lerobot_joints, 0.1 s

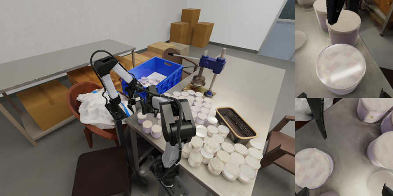R joints 67 88 57 -26 3 4, 159 51 116, 27 49 -83, 89 -47 1, 78. L joints -2 80 26 -49 60 105, 124 149 66, -15 -86 -49, -99 16 1, 77. Camera -232 -451 732, 46 63 -62, 81 -59 0
{"right_j1.pos": 66.9, "right_j2.pos": 87.6, "right_j3.pos": 57.2, "right_j4.pos": -26.0, "right_j5.pos": 3.4, "right_j6.pos": 3.6, "right_grip.pos": 84, "left_j1.pos": -2.0, "left_j2.pos": 79.7, "left_j3.pos": 25.6, "left_j4.pos": -49.3, "left_j5.pos": 60.0, "left_j6.pos": 104.8, "left_grip.pos": 84}

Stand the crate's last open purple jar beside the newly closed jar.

{"right_j1.pos": 59.9, "right_j2.pos": 90.4, "right_j3.pos": 68.8, "right_j4.pos": -43.0, "right_j5.pos": 0.2, "right_j6.pos": 0.3, "right_grip.pos": 84, "left_j1.pos": 5.2, "left_j2.pos": 70.6, "left_j3.pos": 34.3, "left_j4.pos": -57.8, "left_j5.pos": 50.0, "left_j6.pos": 94.3, "left_grip.pos": 85}
